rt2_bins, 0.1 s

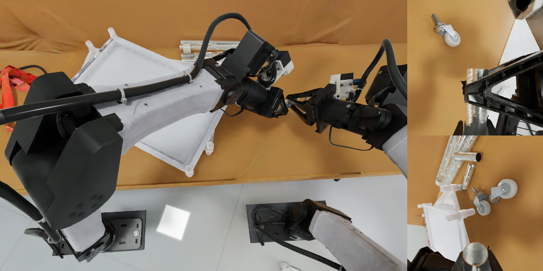R 296 -250 138, 65 48 -59, -38 -46 -80, 18. L 275 -217 131, -8 -83 -56, -64 -38 66, 19. Camera 50 0 556, 36 -4 -93, -5 -100 2

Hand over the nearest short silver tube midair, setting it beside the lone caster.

0 128 128 128 128 128 128 137 128 128 128 128 129 129 255
